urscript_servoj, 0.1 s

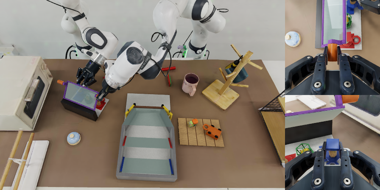R joints 75 -16 -44 -159 -92 112 143, 429 -352 76, 64 -59 -49, -66 -75 2, 29. L joints -56 41 13 -68 -40 123 91, 554 -205 150, -6 -52 -85, -91 38 -17, 20. Camera 1060 -9 886, -58 1 -82, 1 100 1
servoj([1.3041, -0.2817, -0.7728, -2.7835, -1.6066, 1.9562, 2.4886]) # right
rq_move(170) # right
servoj([-0.9752, 0.7129, 0.2300, -1.1924, -0.7038, 2.1444, 1.5937]) # left
rq_move(196) # left

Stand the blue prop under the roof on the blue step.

servoj([1.2846, -0.2907, -0.8024, -2.7758, -1.6631, 1.9911, 2.4999]) # right
rq_move(255) # right
rq_move(255) # left
